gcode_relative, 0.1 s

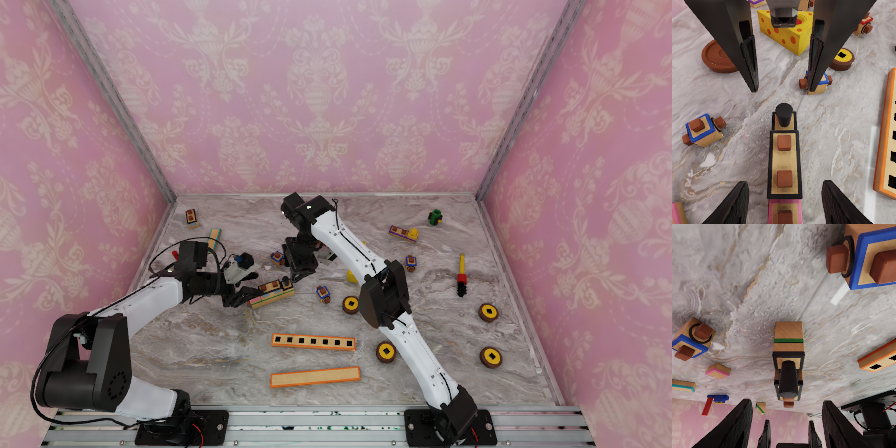R 358 75 102, -16 39 -91, -93 -37 0, 53. L 319 169 100, 31 -75 -59, -93 -38 -1, 53. Camera -114 -57 872, 64 1 -77, 0 -100 -1

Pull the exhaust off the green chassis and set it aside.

T1 G91 G1 X0.2 Y-0.2 Z-0.4 A0.0 B0.0 C0.0 S53.3
T2 G91 G1 X0.0 Y0.0 Z0.0 A0.0 B0.0 C0.0 S53.2
